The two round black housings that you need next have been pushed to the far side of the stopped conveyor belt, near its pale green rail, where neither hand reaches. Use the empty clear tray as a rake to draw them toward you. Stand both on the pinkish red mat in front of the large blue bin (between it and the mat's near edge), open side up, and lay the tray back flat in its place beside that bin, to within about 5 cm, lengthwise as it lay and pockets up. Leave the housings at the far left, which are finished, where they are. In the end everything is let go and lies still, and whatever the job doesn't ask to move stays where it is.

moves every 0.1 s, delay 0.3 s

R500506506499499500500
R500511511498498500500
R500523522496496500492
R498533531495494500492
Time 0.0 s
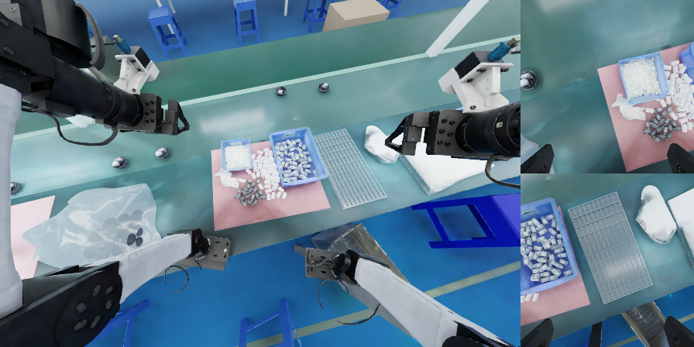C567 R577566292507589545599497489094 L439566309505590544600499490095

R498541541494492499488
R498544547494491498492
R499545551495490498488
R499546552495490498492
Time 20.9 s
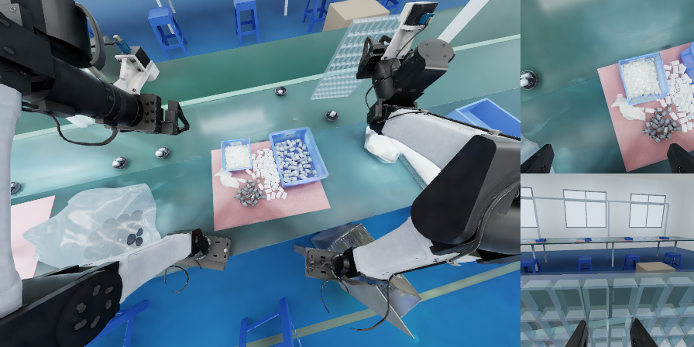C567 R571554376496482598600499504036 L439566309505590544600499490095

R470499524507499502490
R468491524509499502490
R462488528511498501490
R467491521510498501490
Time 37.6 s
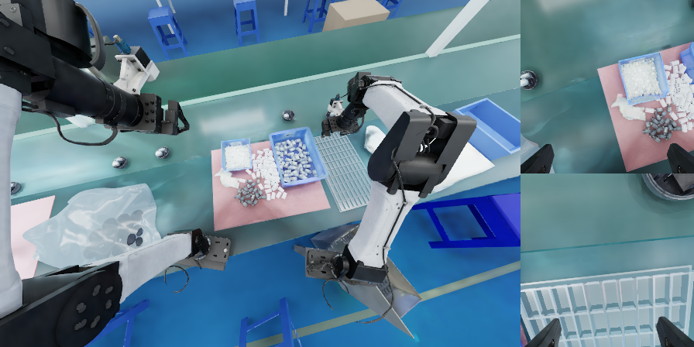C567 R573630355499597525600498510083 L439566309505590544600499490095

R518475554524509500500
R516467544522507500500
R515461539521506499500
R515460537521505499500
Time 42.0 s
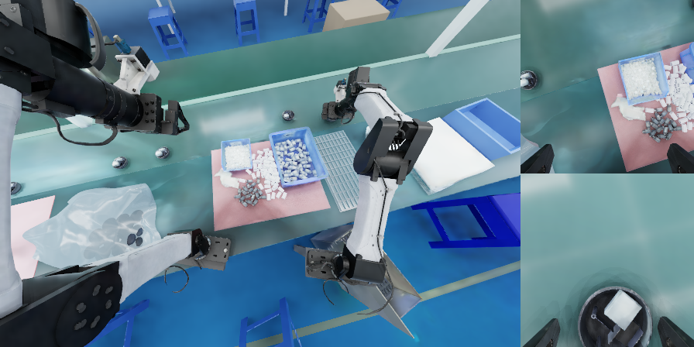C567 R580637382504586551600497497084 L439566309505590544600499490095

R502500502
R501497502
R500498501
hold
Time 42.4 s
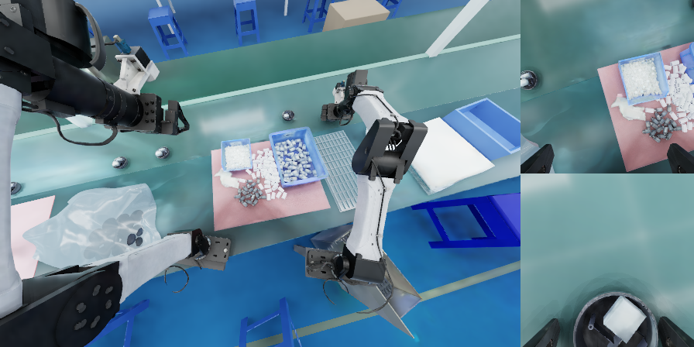C567 R580640382504586550600497497084 L439566309505590544600499490095

hold
hold
hold
R499500499500499500460
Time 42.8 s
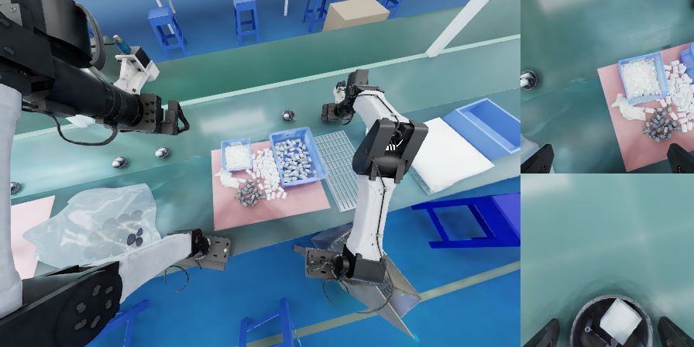C567 R580639383504586551600498497084 L439566309505590544600499490095

R499499499500499499460
R499500499500499499460
R499500499500500500460
R499500499500500500460
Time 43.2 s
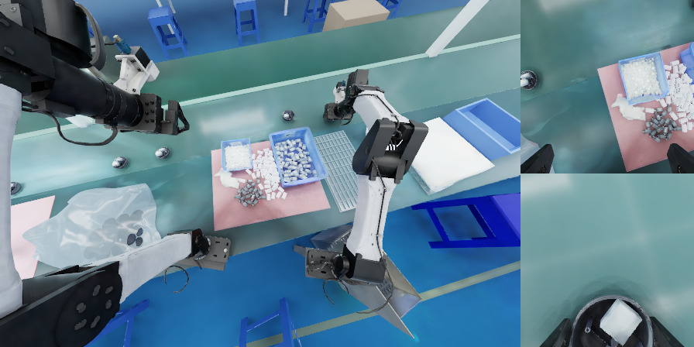C567 R580639383503586552600498497060 L439566309505590544600499490095

R499499499500500500460
R500489498
R501481496501500500490
R501463493502500500490
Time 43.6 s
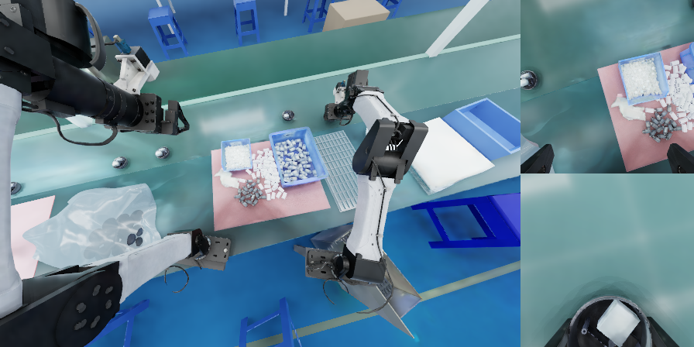C567 R580640382503586551600498497060 L439566309505590544600499490095

R502445490503500500490
R503424487505499499490
R503412484506499499490
R496419469505494500490
R488433456503489500490
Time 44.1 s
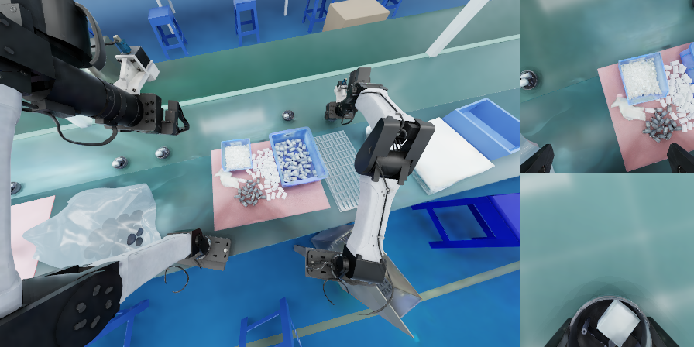C567 R580632380503585552600498498060 L439566309505590544600499490095

R477455442500484501490
R471466441501480501490
R467474441502477500490
R466475444503475500490
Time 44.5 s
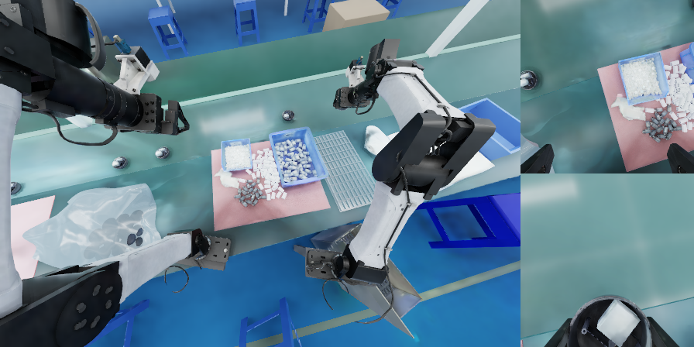C567 R576609366498584554600498508060 L439566309505590544600499490095

R464477445504474500490
R463479444504473500490
R461485441503472500490
R459488440502471500490
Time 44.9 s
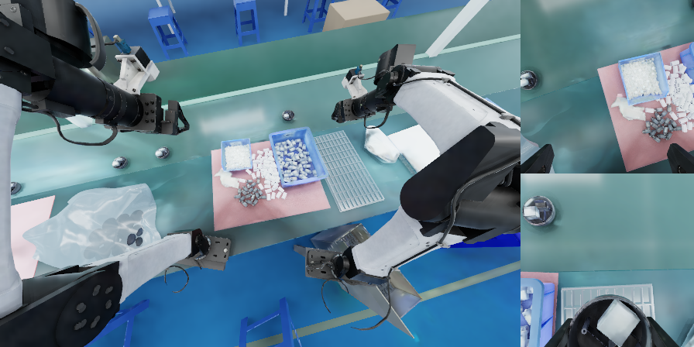C567 R568605348487585551596499527060 L439566309505590544600499490095

R457492437500470500490
R457495434499470500490
R458497432498470500490
R459499430498471500490
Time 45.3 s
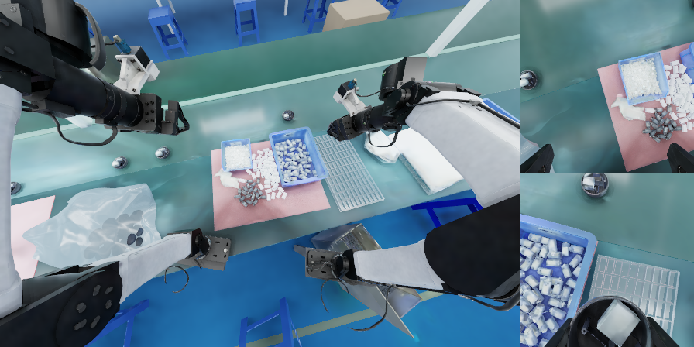C567 R558602330475584548586497550060 L439566309505590544600499490095

R459501429498471501490
R459504428497472501490
R460506428497472501490
R462508429496473502490
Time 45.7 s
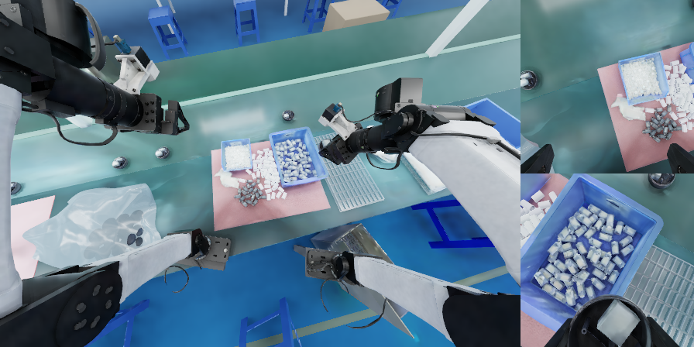C567 R546602310464585540569495572060 L439566309505590544600499490095

R464514431496474502490
R465519432496475502490
R471534448496480502490
R478545464497486502490
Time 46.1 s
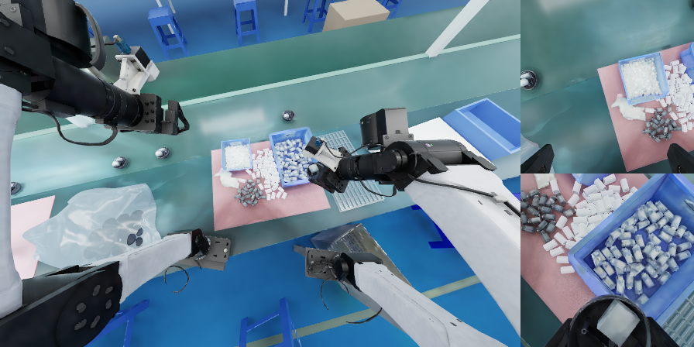C567 R533605290456585529547494588060 L439566309505590544600499490095

R486553485498493502490
R489554499500496502490
R491545509502498502490
R491538513503499503490
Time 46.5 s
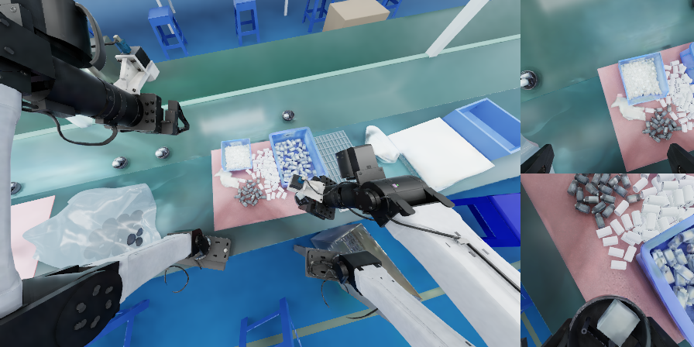C567 R526620275452586516530499595060 L439566309505590544600499490095

R492525513505500503490
R493518510504500503490
R494508507503500502490
R494502504
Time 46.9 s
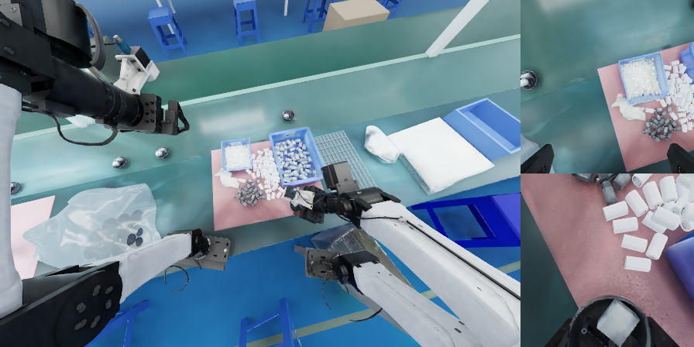C567 R525636275452586515529500596060 L439566309505590544600499490095

R495500500
R497501497
R498501496497500501490
R498502494496500501490
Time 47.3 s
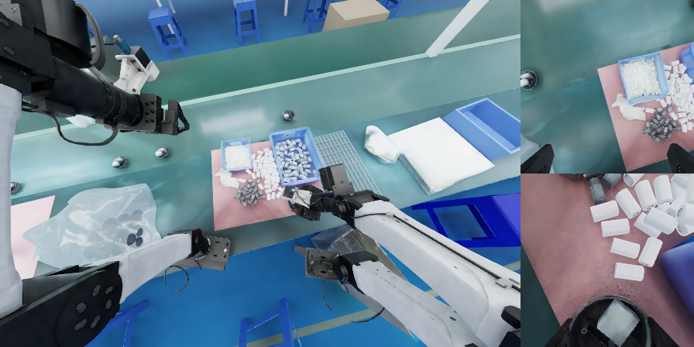C567 R524637278451585519529495596060 L439566309505590544600499490095

R498502494496500501490
R498501495496500501490
R498500496
R499499497
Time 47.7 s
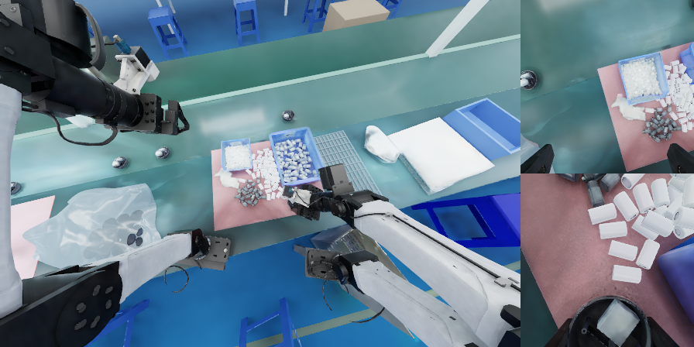C567 R524637278451585519529496596060 L439566309505590544600499490095

R499499499
hold
R499498502
R500498502
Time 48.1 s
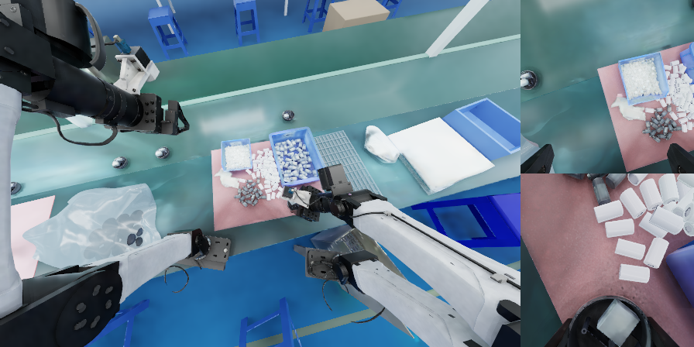C567 R524638277450585516529499596060 L439566309505590544600499490095

R500498502
R500498503
R500498503
R500498503
hold
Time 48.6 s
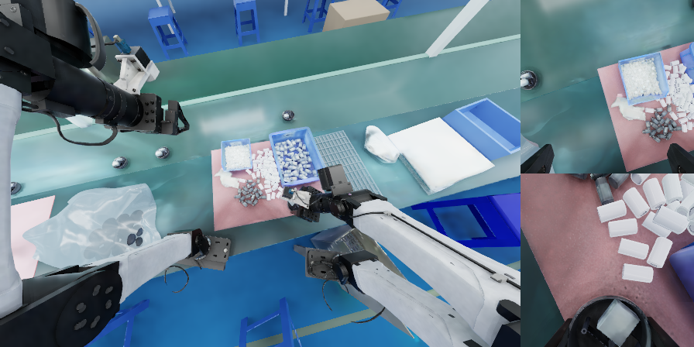C567 R524638277450585516529499596060 L439566309505590544600499490095

hold
hold
R500500500501500500517
R500500500501500500517
R500500500501500500515
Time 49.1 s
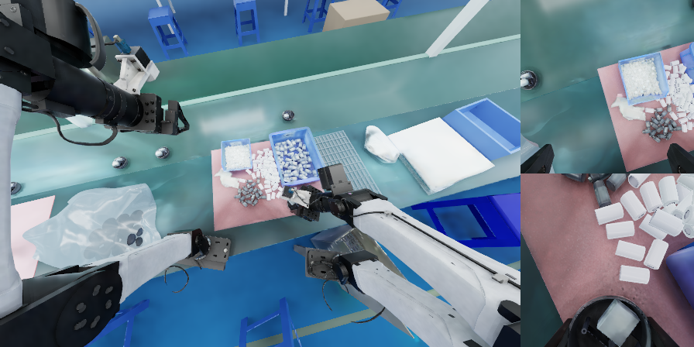C567 R524637277450585516529499596060 L439566309505590544600499490095

hold
hold
hold
R501492500
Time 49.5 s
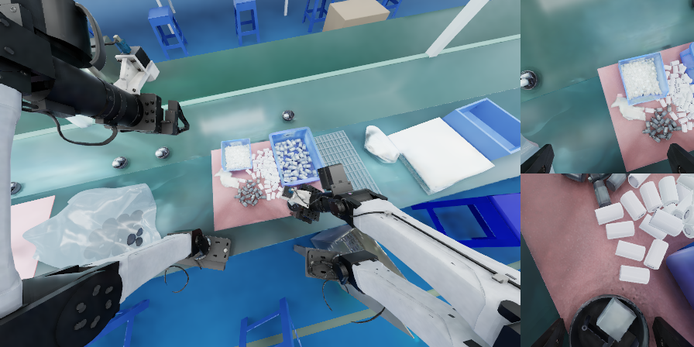C567 R524637277450585516529499596075 L439566309505590544600499490095

R501484499
R503468498
R504455497
R505443496497501499500
R507439493495502499500
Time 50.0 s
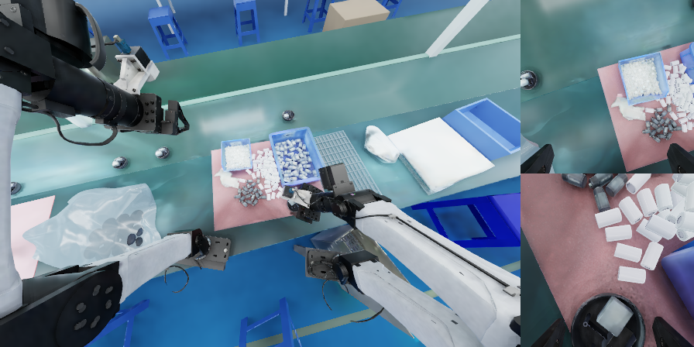C567 R523633278449584519529496596075 L439566309505590544600499490095

R508447503493510499500
R509457512492517500500
R508476523492523500500
R509489532493527500500
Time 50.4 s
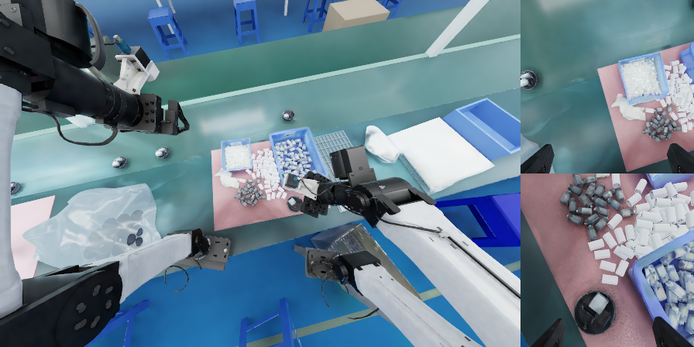C567 R523611282449582525531491595075 L439566309505590544600499490095

R509498540494529499506
R509498548497531500506
R508495558500531500505
R507494563503532500500
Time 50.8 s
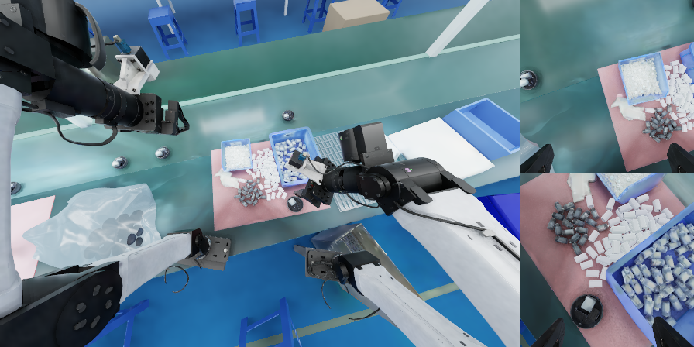C567 R525605289453583529550498587078 L439566309505590544600499490095

R506494570504531500500
R506495575504531500500
R506496580505529500500
R506497582505526500500
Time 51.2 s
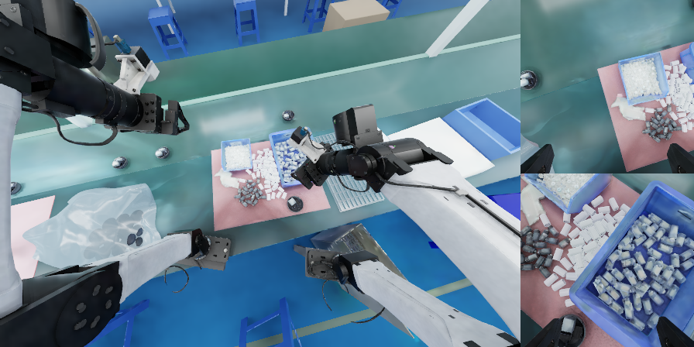C567 R527605305462584540572500569082 L439566309505590544600499490095

R506498581505523500500
R506499581505520499500
R508501579505519499500
R509503578504518499500
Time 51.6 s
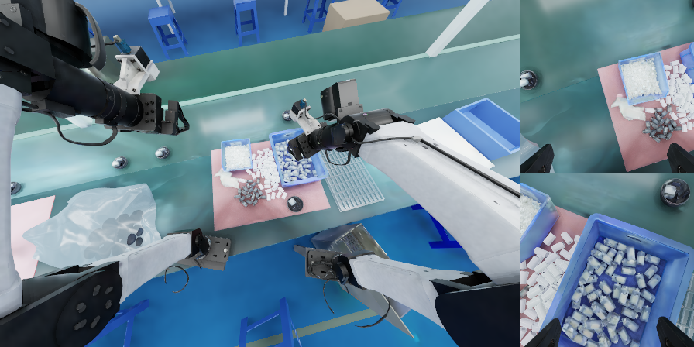C567 R527605330473583549587500549082 L439566309505590544600499490095

R510505576503518499500
R512506576503518499500
R513515569500518498500
R513525563497517497500
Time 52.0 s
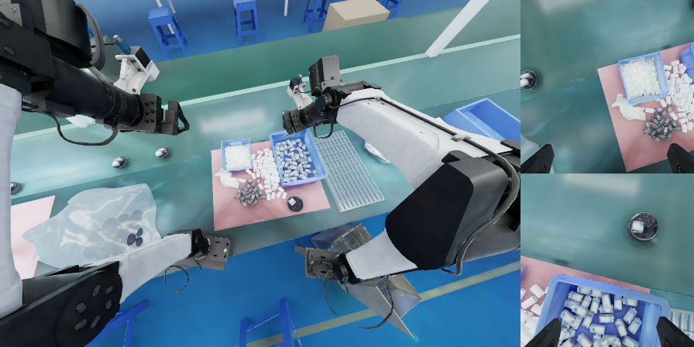C567 R526605355479580556593499537082 L439566309505590544600499490095

R513540546494513496500
R513553531491510496500
R513552514489508495500
R513544509491506496500
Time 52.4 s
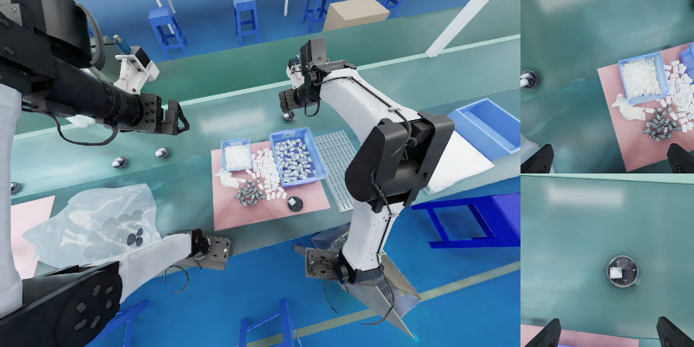C567 R525610375485580558597499526082 L439566309505590544600499490095

R512527505495505496500
R512514503498505497500
R512507505499504497500
R511507505500504497500
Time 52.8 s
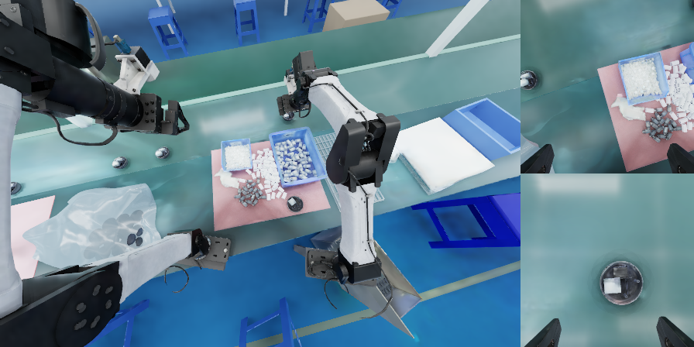C567 R526622377488585551597500524082 L439566309505590544600499490095

R511507505500504497500
R511511504499504497500
R510510504499503498500
R507508503499502498500
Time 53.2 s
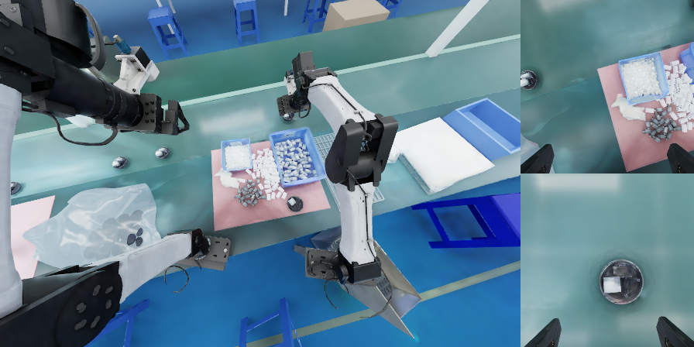C567 R527621377489585552597499523082 L439566309505590544600499490095

R504503502
R500498501
R498496500
R498498499
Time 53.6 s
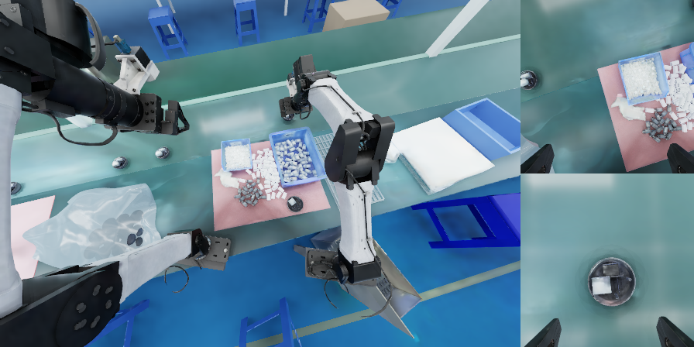C567 R529624378492586551598497520082 L439566309505590544600499490095

R498499499
R498500499
R498499499
R498499499
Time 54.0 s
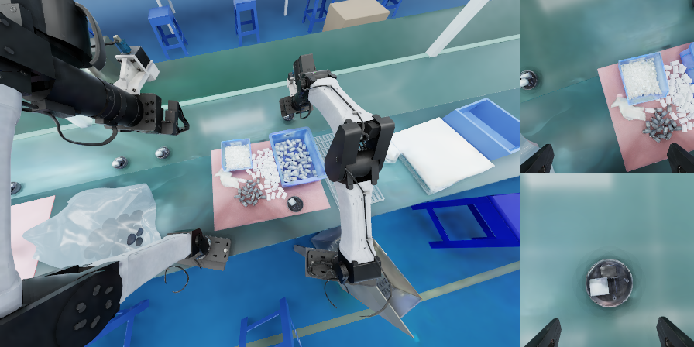C567 R529624378492586551598497520082 L439566309505590544600499490095

hold
R499506503501500501500
R499513507502500501500
R499523512503500501500
R498534516503500501500
R497540516
R497539515
R497529516
R497516518504500501500
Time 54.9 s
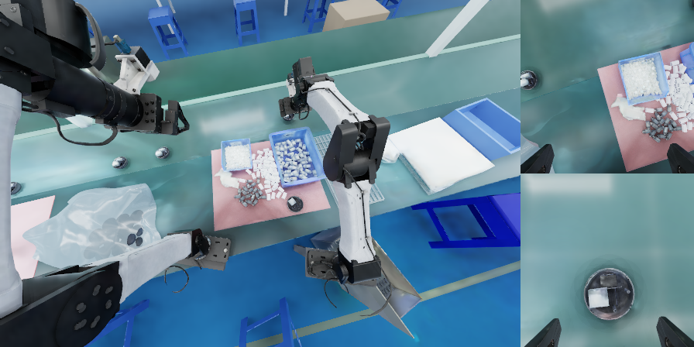C567 R529630381492584553598497520082 L439566309505590544600499490095

R497505515505500501500
R498501510504500501500
R499500507503500501500
R499500506
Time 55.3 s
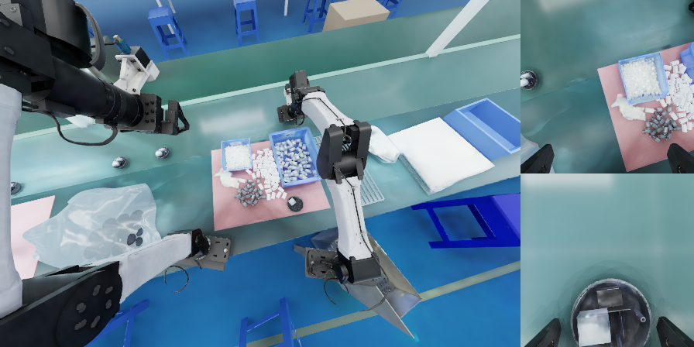C567 R528639385492585552598497520082 L439566309505590544600499490095

R499500505
R499500505
R499501504
R500502502
